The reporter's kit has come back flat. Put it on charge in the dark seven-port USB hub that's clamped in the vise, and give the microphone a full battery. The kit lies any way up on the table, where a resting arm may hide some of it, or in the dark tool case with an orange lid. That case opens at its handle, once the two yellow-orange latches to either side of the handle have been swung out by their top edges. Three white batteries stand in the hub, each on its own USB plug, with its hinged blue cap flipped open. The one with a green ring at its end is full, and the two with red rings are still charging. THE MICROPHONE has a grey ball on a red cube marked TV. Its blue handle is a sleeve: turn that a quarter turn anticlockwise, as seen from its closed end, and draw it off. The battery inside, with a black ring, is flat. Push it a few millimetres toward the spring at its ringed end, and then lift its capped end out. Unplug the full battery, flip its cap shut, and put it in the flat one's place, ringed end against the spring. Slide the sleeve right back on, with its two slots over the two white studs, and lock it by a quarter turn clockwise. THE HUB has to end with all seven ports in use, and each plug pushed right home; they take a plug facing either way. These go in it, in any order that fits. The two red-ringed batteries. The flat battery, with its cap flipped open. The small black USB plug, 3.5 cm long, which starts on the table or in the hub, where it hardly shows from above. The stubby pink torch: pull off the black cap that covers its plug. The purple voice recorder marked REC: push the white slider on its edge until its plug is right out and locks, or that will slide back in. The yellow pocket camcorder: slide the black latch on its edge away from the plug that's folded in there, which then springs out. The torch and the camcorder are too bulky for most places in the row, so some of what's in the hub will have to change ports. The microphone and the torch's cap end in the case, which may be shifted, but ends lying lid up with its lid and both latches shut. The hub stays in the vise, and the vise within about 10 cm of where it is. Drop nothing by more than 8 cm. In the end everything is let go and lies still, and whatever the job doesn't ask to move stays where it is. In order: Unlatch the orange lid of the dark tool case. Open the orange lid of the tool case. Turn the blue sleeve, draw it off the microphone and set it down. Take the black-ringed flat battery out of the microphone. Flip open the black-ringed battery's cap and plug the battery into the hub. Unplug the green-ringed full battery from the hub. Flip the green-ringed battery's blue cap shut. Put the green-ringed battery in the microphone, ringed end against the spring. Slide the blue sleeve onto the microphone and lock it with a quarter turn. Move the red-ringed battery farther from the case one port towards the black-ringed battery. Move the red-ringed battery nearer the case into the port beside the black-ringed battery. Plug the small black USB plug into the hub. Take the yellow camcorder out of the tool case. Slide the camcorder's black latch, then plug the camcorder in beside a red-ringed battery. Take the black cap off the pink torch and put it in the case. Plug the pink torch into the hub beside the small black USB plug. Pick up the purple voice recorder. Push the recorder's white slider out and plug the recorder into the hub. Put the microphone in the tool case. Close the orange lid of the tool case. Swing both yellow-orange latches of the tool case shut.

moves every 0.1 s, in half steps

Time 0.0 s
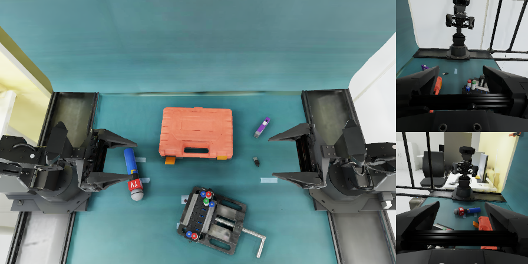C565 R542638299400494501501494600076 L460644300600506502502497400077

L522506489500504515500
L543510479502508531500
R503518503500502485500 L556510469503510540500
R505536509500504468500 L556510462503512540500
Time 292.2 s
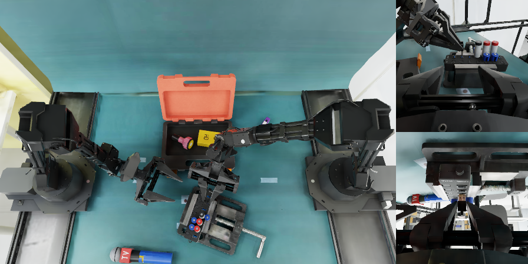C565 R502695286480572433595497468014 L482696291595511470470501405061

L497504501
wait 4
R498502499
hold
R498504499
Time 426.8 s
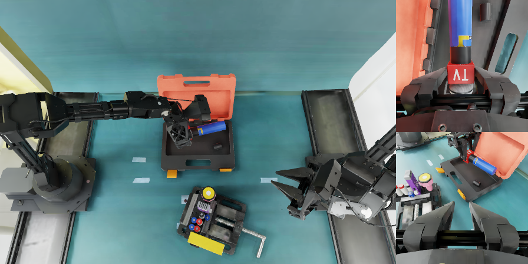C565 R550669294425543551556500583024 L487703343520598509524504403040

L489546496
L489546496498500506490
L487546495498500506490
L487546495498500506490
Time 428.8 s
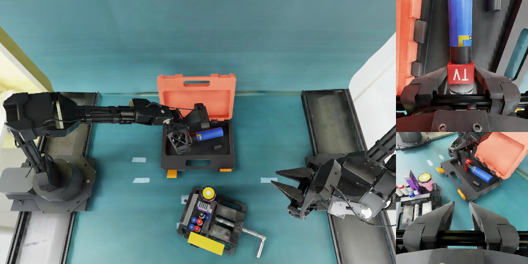C565 R550669294425543551556500583024 L486715342518598508524504403040

L500512500
L499514502
L500514500
L500512500
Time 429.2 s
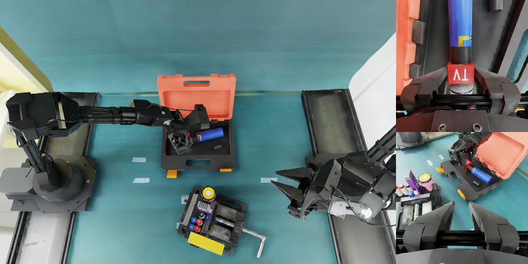C565 R550669294425543551556500583024 L486716342519598508524504403040

L500500500
L500500500500500500490
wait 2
L500500500500500500526
L499500502500500500526
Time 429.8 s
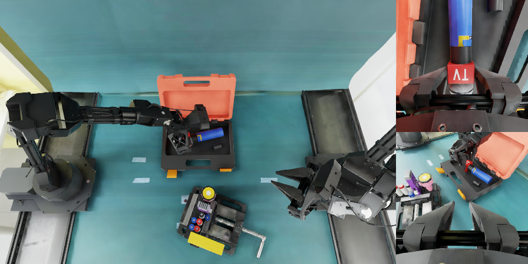C565 R550669294425543551556500583024 L486716342519598509524504403051

L500500500500500500523
L500500500500500500505
hold
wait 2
L493470497
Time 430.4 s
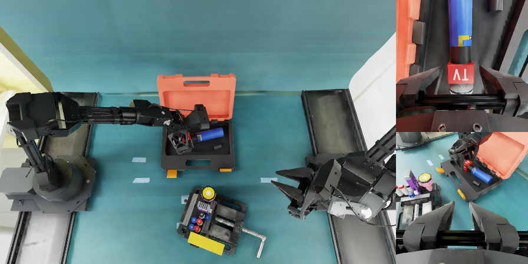C565 R550669294425543551556500583024 L486716342519598508524504403065

L485440494
L488402508503502497500
L494384519504504495500
L502372538509508493500
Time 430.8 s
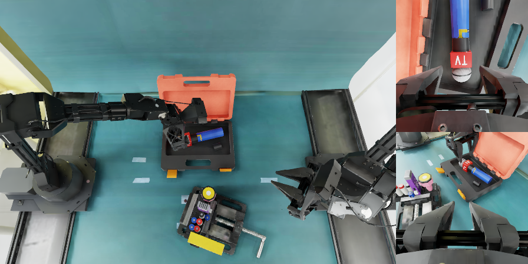C565 R550669294425543551556500583024 L484703343518598508522504402065

L505366552511508489500
L505366558513510490500
L501366561515510491500
L496370568517510490500
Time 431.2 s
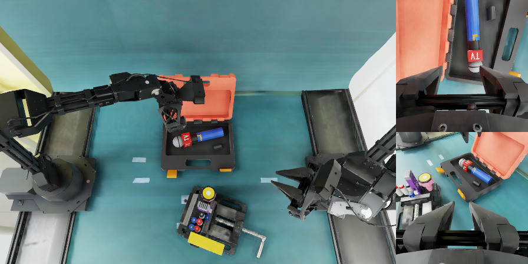C565 R550669294425543551556500583024 L484683351522597513515510402065

L494372573519512490500
L489382586523514490500
L483392595527514492500
L484426582523512492500
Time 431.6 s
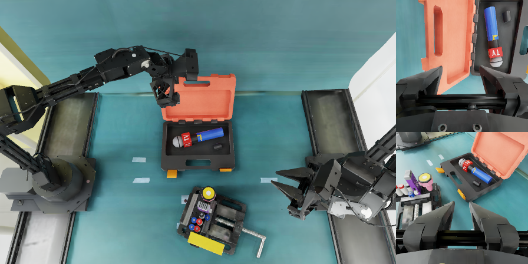C565 R550669294425543551556500583024 L481667366526594523505522403065

L488456562517508494500
L495474545513504494500
L499480534513504494500
L499484530510502496500
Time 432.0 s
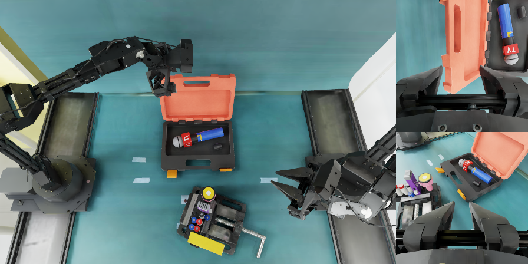C565 R550669294425543551556500583024 L480664373528592528502529404065

L498488527508502497500
L496490526508502497500
L498492527508502497500
L498492525505502498500
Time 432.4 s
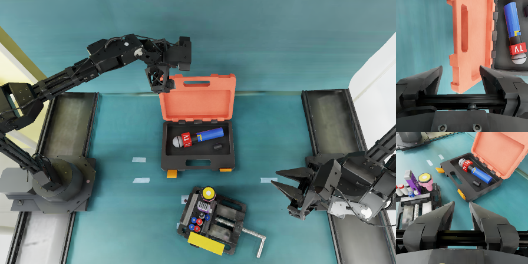C565 R550669294425543551556500583024 L479664376530590531500533405065

L496496520
L498496514
L503492510
L503492508
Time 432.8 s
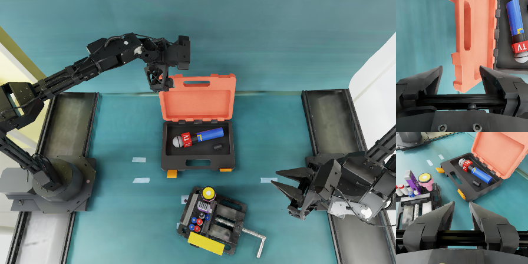C565 R550669294425543551556500583024 L478664377529590531499533406065

L504492506
L502492505
L502494505
L501496503
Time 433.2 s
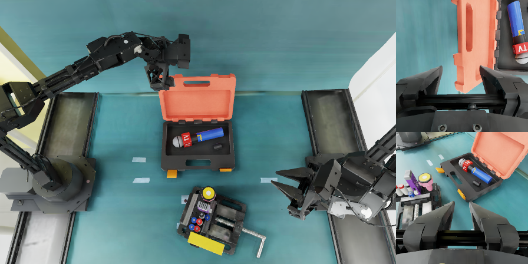C565 R550669294425543551556500583024 L479663378530590532500533406065

hold
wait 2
L508520507503500499500
L516540515
L519558518
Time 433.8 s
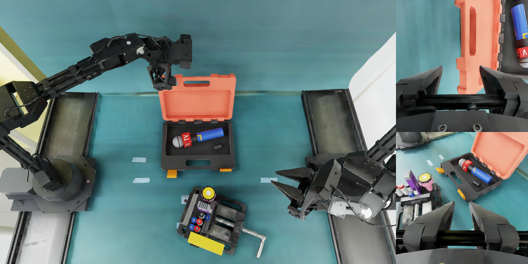C565 R550669294425543551556500583024 L481666380532589533501535406065

L517566516
L509540484503500503500
L499510454506500502500
L501490429
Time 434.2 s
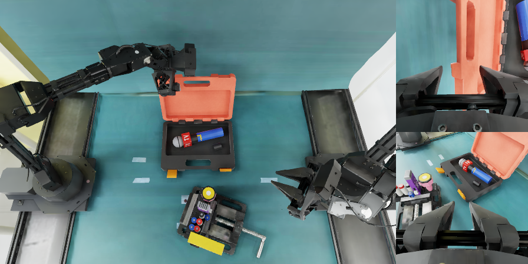C565 R550669294425543551556500583024 L482672379530589535501536407065

L501476418507502499500
L498482419507502499500
L497488421508502501500
L497496421508502501500
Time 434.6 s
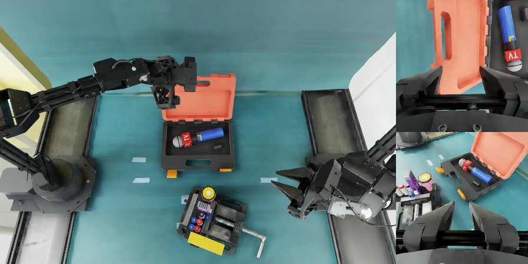C565 R550669294425543551556500583024 L483669366531587538501540408065

L495502421506502500500
L497508423506502500500
L494512429508502501500
L495518427508502501500
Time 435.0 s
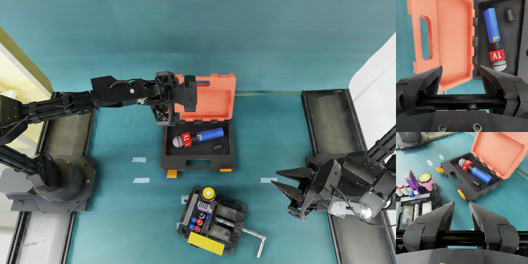C565 R550669294425543551556500583024 L483670354531586542501543410065

L494522429508502501500
L495530431508502501500
L494534435508502501500
L494538439508502501500
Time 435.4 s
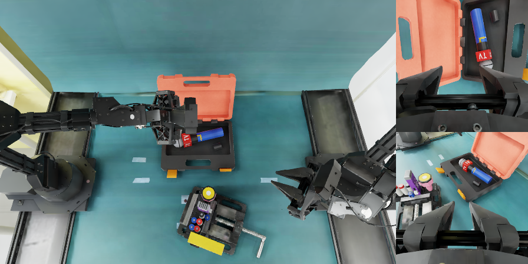C565 R550669294425543551556500583024 L483675343531584545502547412065

L494542441507502503500
L493546448507502503500
L492552449509502504500
L493562454509502504500
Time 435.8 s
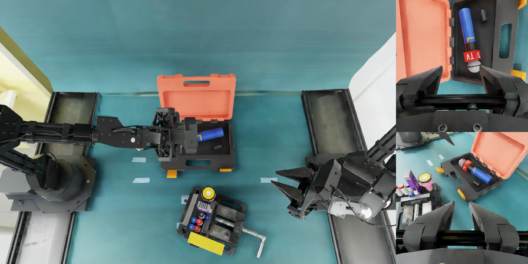C565 R550669294425543551556500583024 L484681334531582548503550414065

L491568458509504506500
L492570460509504504500
L492574462509502504500
L492576467509504506500
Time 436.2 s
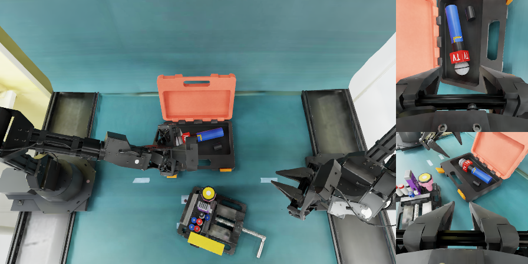C565 R550669294425543551556500583024 L484692328532580552503554416065

L490574470509504506500
L488556482507502505500
L491548485507502505500
L489548489507502505500
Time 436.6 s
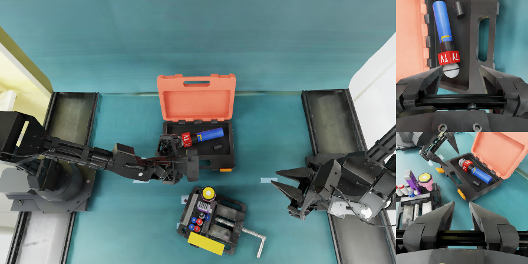C565 R550669294425543551556500583024 L484700325531578554502556417065

L489540491505502504500
L489532491505504504500
L488530493505502504500
L488526487505502504500
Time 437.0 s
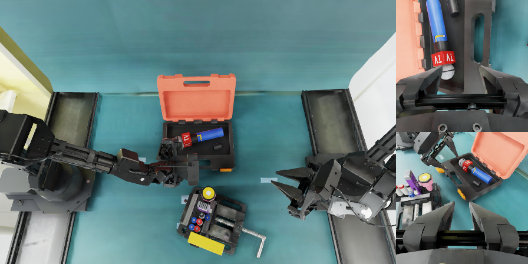C565 R550669294425543551556500583024 L484705324532577555502557418065

L488518482
L487512484
L487508484
L485508483
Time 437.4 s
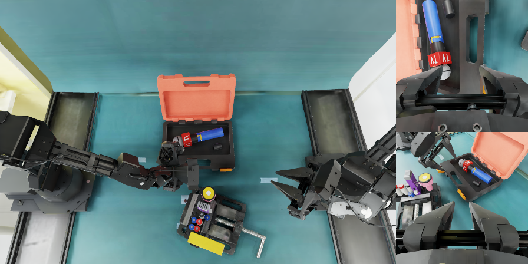C565 R550669294425543551556500583024 L484705322532577555501558418065

L487506480
L488506482
L489506491
L491506496
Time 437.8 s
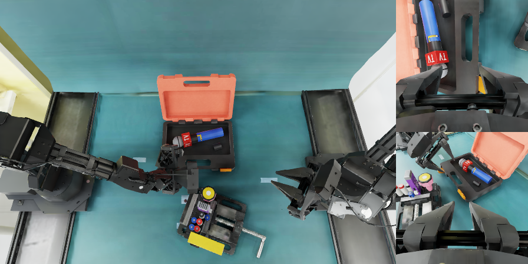C565 R550669294425543551556499583024 L484705320532577555501558418065

L490506498
L490506498
L491506496
L493506497
L494504500
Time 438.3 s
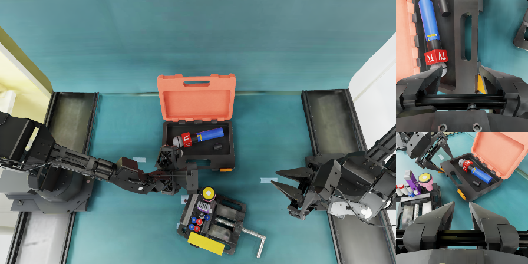C565 R550669294425543551556499583024 L483706319531577555501558419065

L495504502
L497504501
hold
hold
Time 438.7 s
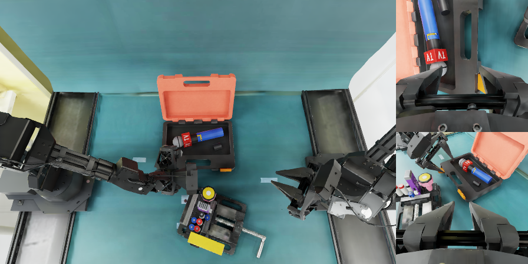C565 R550669294425543551556499583024 L483706319531577556500558419065

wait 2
L502468505500498500500
L504434510
L516402535498488495500
L525388560497478492500
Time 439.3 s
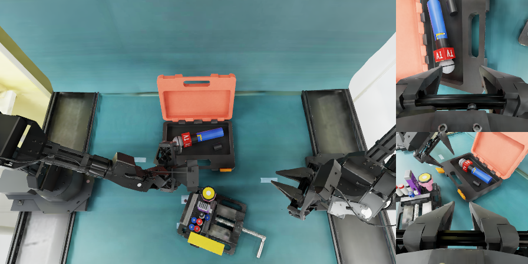C565 R550669294425543551556499583024 L483697322528578557501559419065

L519390585493472495500
L515392592491472496500
L507396595485474500500
L502398596482476501500
